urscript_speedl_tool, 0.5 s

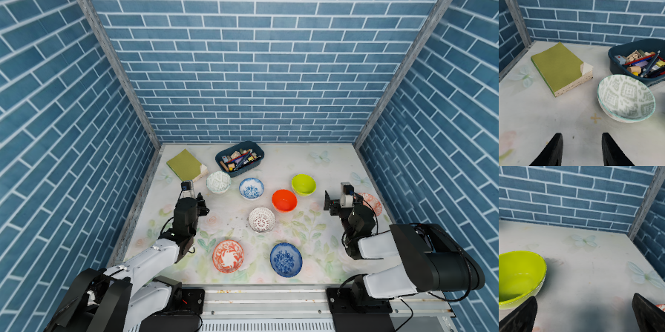R 373 678 414, 5 19 98, 98 -17 -2, 93. L -211 668 390, -12 39 91, 99 -4 14, 39. Camera 796, 1 77 63, 100 -1 0

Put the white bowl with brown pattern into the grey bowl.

speedl(in_tool([0.000, 0.000, 0.000, 0.00, 0.00, 0.00]), a=5) # right
rq_move(0) # right
speedl(in_tool([-0.032, 0.119, -0.067, -0.12, -0.43, -0.01]), a=5) # left
rq_move(151) # left
